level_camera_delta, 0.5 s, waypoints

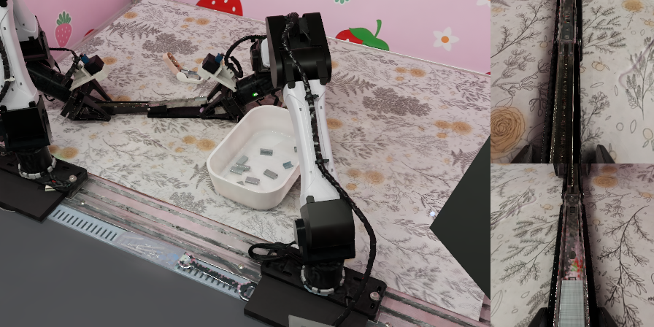R -100 782 1014, -88 48 0, 1 2 100, 38. L -331 781 1015, 81 58 0, -1 1 -100, 49. Camera 795, -1 69 73, 100 2 0

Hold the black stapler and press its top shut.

R500500500501500500462 L500500500500500500474
